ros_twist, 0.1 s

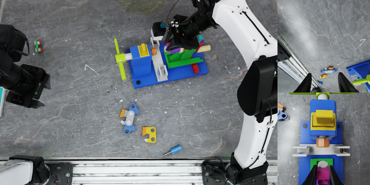R 394 -102 132, -6 52 -85, 98 21 6, 22. L 211 264 174, 0 -16 -99, 96 -28 4, 47. Camera 3 6 815, 32 -1 -95, -1 -100 1

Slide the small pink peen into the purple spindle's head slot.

right_twist: {linear: {x: 0.000, y: 0.003, z: -0.013}, angular: {x: 0.08, y: -0.21, z: -0.01}}
right_gripper: {position: 0.018}
left_twist: {linear: {x: 0.000, y: 0.000, z: 0.000}, angular: {x: 0.00, y: 0.00, z: 0.00}}
left_gripper: {position: 0.047}
